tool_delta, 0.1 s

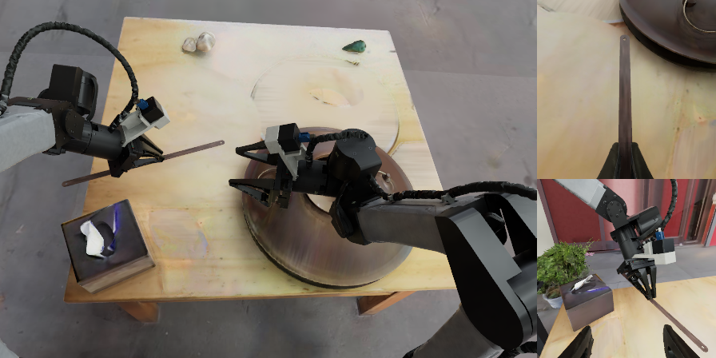R -2 523 326, -99 4 13, 13 0 99, 60. L -163 619 404, 69 69 24, 39 -7 -92, 11. Camera 704, 8 86 50, 100 -9 0

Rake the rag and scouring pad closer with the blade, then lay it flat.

R500500500500500500499 L530531449479513526497
